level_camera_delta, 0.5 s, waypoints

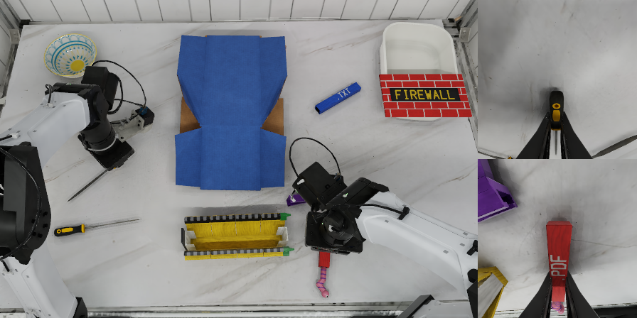R 175 831 182, 1 100 -1, 99 -1 -14, 19. L -269 833 364, 0 100 -1, 70 -1 -71, 15. Camera 846, 0 91 40, 100 0 0

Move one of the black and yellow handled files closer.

R500500500500500500481 L500490502501500500485
